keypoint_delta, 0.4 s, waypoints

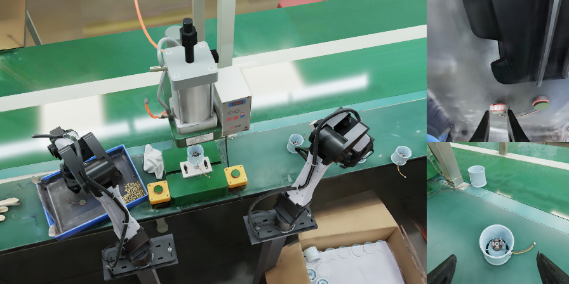R 330 1141 808, -63 42 65, 72 1 69, 89. L -469 1184 646, -20 97 -14, 53 -1 -85, 18. Camera 1215, 0 82 58, 100 0 0

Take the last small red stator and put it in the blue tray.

R472547527496499496503502502 L500500500491500516510500485
